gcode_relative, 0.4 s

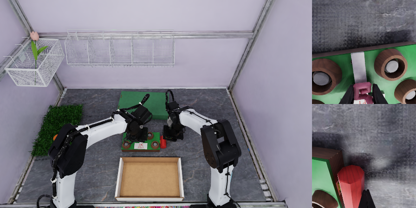R 330 -122 28, -2 28 -96, -3 -96 -28, 0. L 331 16 47, 20 -17 -97, -13 -98 14, 25. Camera -128 -54 864, 65 -1 -76, -1 -100 0

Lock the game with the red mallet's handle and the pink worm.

T1 G91 G1 X0.4 Y-2.8 Z9.7 A0.2 B0.0 C-0.1 S0.0
T2 G91 G1 X0.2 Y-0.8 Z2.4 A0.1 B0.0 C0.1 S40.3
